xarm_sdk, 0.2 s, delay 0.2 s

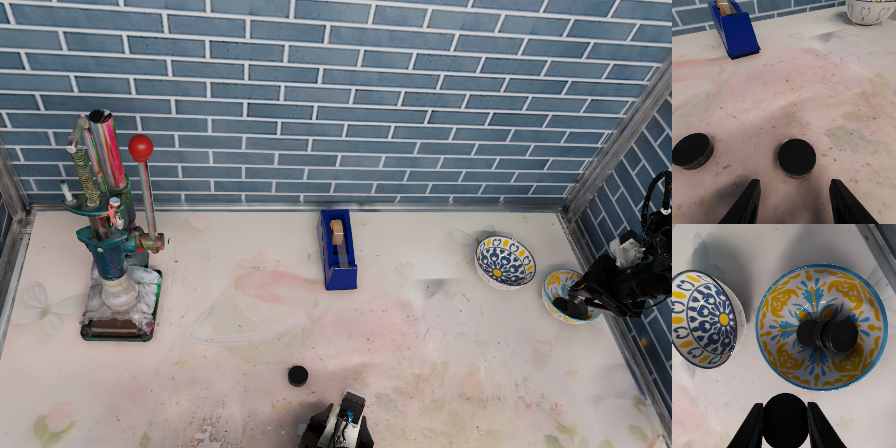R 457 -428 112, 37 16 -92, -50 -80 -34, 33. L 297 15 27, 82 -42 -39, -46 -89 -1, 52. Camera 3 194 888, 61 -19 -77, -12 -98 14
right.set_servo_cartesian([456.8, -428.4, 112.3, -159.7, -12.5, -36.3])
right.set_gripper_position(292)
left.set_servo_cartesian([296.7, 15.5, 27.4, -179.2, -67.1, -27.9])
left.set_gripper_position(462)

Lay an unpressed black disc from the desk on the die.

right.set_gripper_position(180)
left.set_servo_cartesian([310.7, 5.3, 16.9, -178.7, -66.4, -29.7])
left.set_gripper_position(461)
